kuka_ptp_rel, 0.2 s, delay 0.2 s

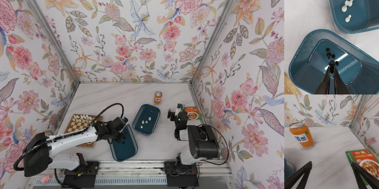R joints -2 89 16 53 4 0, 369 -328 89, 94 -10 -34, -9 -99 3, 95. L joints -54 77 47 -38 -4 -19, 180 75 82, 27 -24 -93, -57 -82 5, 9. Camera -120 -60 882, 63 -1 -77, 0 -100 1

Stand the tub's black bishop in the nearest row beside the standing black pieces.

L: PTP_REL {A1 2.88, A2 -4.95, A3 2.17, A4 -6.53, A5 -0.30, A6 -3.56}
L: GRIP(5.9)
